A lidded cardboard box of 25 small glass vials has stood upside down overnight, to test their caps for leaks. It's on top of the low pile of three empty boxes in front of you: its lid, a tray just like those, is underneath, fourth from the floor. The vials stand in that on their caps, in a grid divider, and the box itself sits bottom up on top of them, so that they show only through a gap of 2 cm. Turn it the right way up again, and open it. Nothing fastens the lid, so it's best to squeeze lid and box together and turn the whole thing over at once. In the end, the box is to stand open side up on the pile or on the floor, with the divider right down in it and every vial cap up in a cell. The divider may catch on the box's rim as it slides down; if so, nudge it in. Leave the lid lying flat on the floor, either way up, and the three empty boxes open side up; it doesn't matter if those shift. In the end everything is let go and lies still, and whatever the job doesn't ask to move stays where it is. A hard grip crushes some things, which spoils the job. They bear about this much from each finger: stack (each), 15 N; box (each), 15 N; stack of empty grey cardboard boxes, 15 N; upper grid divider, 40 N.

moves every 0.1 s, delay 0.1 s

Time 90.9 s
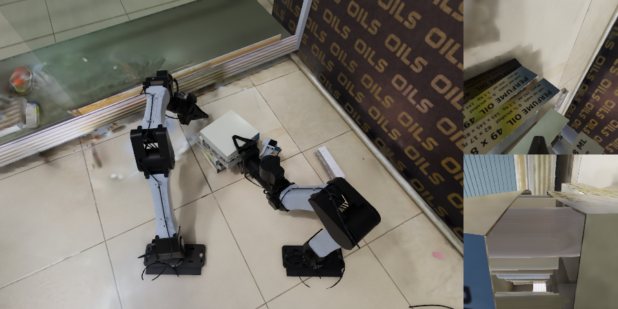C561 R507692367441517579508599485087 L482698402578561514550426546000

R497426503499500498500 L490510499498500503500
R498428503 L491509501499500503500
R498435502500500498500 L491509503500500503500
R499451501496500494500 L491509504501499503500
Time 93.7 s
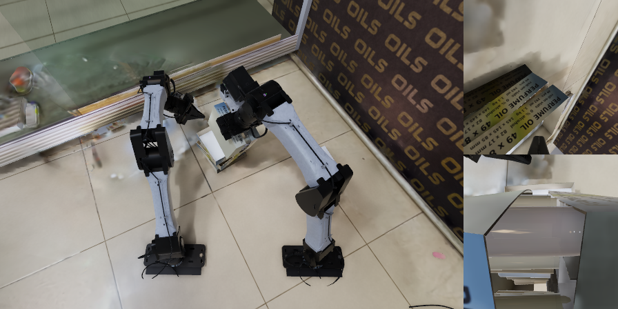C561 R502666366479592534584499555087 L479701403576564513552429547000

R500486502524435477500
R500486502524435477500
R500487502522441479500
R500487502521448482500
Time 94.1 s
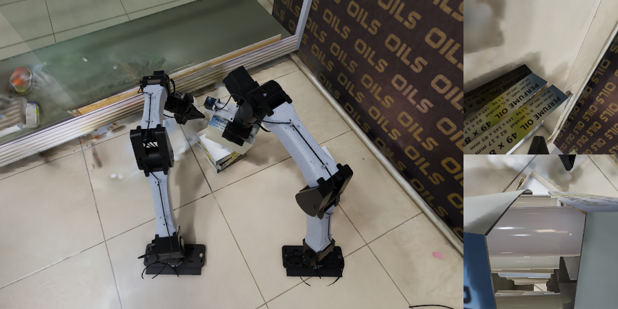C561 R501667364477591535533473590087 L479701403576564513552429547000

R500485502521459488500
R500483503522467494500
R500478502525474499500
R500466503529478505500
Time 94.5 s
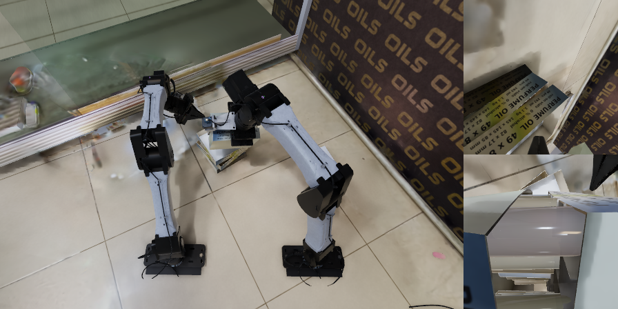C561 R501672362476591535489462592087 L479701403576564513552429547000

R498454506533482509500
R495449509535484512500
R493450512536487514500
R491453513537489515500
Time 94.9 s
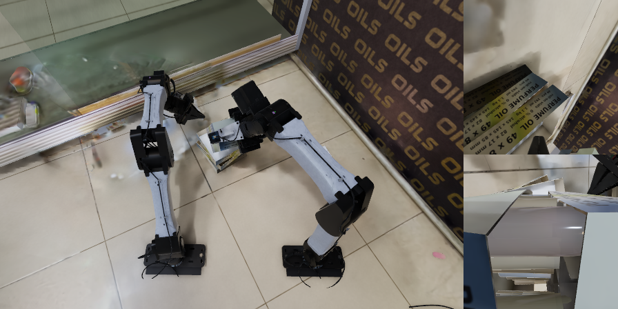C561 R503670360468583546473446580087 L479701403576564513552429547000

R491454514537491516500
R490450515538492517500
R489444516540494520500
R488439517541495522500
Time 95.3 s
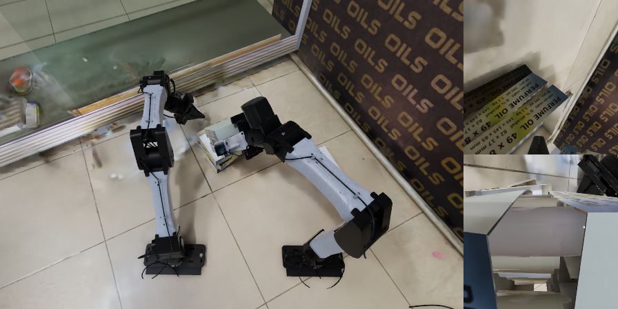C561 R504672359458571557469430564087 L479701403576564513552429547000

R488435516542496524500
R489432516542497525500
R489430515543498527500
R491428514537499524500
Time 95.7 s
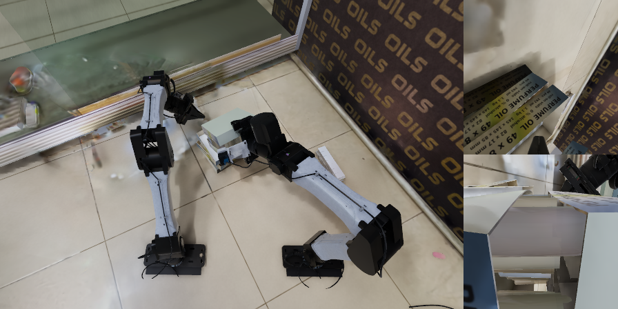C561 R503675360450553568473415546087 L479701403576564513552429547000

R492425513531500521500
R493422511526500519500
R494425509523500518500
R496430507527500521500
